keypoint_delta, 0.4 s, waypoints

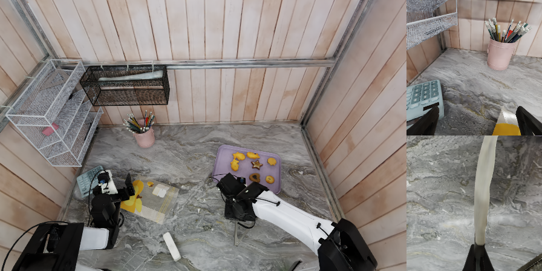R 109 812 291, -3 98 18, 99 5 -13, 5. L -363 779 423, -17 19 97, 98 -5 18, 93. Camera 894, -1 77 64, 100 2 0

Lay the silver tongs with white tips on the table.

R498531476516503490505502483 L500500500
